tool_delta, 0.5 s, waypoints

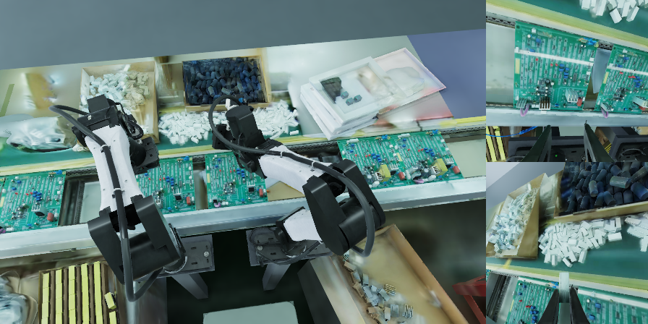R -70 732 513, -52 54 66, 83 50 25, 9. L -235 708 385, 16 96 22, 93 -22 30, 30. Camera 1106, 0 87 49, 100 -1 0

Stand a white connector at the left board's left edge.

R454397471572476507493 L546543463472496475499
